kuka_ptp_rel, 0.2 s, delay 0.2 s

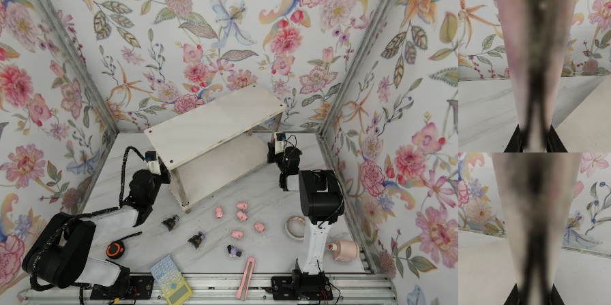R joints 1 118 58 51 -13 -2, 553 -253 128, 96 24 -15, 25 -97 0, 23. L joints -19 84 31 44 -15 -3, 410 212 178, 99 -6 -15, -6 -100 0, 24. Camera -125 -57 876, 64 0 -77, 0 -100 0

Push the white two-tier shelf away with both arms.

R: PTP_REL {A1 1.00, A2 -1.59, A3 -2.50, A4 0.83, A5 4.90, A6 0.66}
R: GRIP(17.9)
L: PTP_REL {A1 3.16, A2 3.69, A3 3.59, A4 -0.51, A5 6.00, A6 0.76}
L: GRIP(17.7)
